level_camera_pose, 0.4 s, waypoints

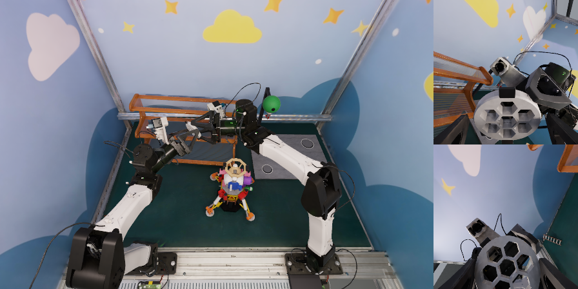R -63 520 503, -100 7 1, 7 98 20, 69. L -81 524 489, 69 -19 70, 46 -63 -63, 87. Camera 882, 2 77 64, 100 -2 0
R484630376400507501507598520069 L480631372569481570546437437087

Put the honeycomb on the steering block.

R484630376400507501507598520056 L472633364570481569545437437088
